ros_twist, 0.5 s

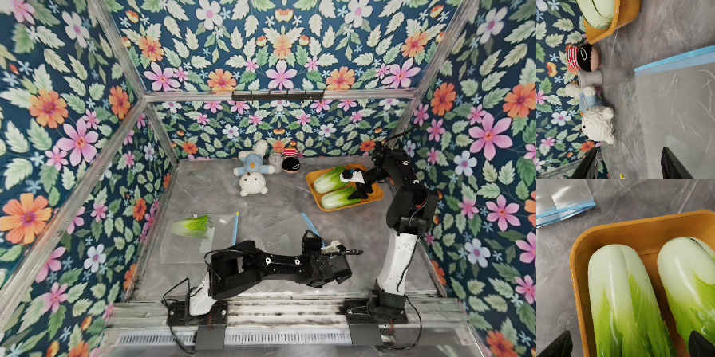R 439 -286 133, 9 58 -81, 99 1 11, 83. L 229 -92 111, 90 0 -43, -43 -3 -90, 48. Camera -124 52 890, 64 1 -77, 0 -100 -1

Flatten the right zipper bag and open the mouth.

right_twist: {linear: {x: 0.000, y: -0.002, z: 0.001}, angular: {x: 0.01, y: -0.01, z: 0.00}}
right_gripper: {position: 0.084}
left_twist: {linear: {x: -0.011, y: -0.027, z: -0.043}, angular: {x: 0.04, y: -0.06, z: 0.01}}
left_gripper: {position: 0.048}
